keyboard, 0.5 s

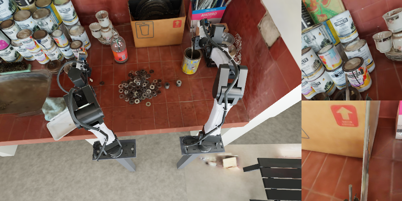R 238 695 775, -37 46 81, 93 13 35, 3. L -394 690 620, -28 0 96, 88 41 25, 33. Camera 902, -1 88 47, 100 2 0

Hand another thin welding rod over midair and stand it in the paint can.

R> z41 L> x33
